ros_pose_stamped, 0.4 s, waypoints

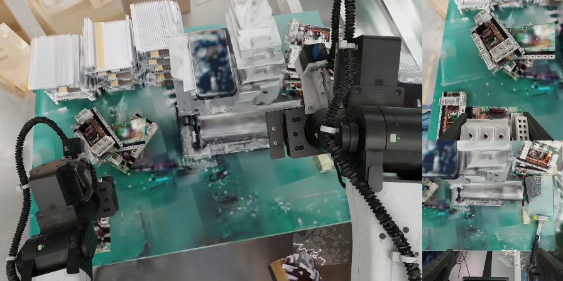R 275 -195 318, 50 1 -87, 1 -100 -1, 94. L 291 186 154, 63 7 -78, 2 -100 -7, 62. Camera 62 -15 802, 40 -7 -91, -16 -99 0
right_pose: {position: {x: 0.2754, y: -0.1955, z: 0.3181}, orientation: {x: -0.967, y: -0.001, z: -0.256, w: 0.007}}
right_gripper: {position: 0.0939}
left_pose: {position: {x: 0.2906, y: 0.1865, z: 0.1540}, orientation: {x: -0.943, y: 0.002, z: -0.332, w: 0.037}}
left_gripper: {position: 0.0618}

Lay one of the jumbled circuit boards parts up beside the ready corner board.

left_pose: {position: {x: 0.2951, y: 0.1993, z: 0.1001}, orientation: {x: -0.926, y: -0.005, z: -0.378, w: 0.011}}
left_gripper: {position: 0.0473}
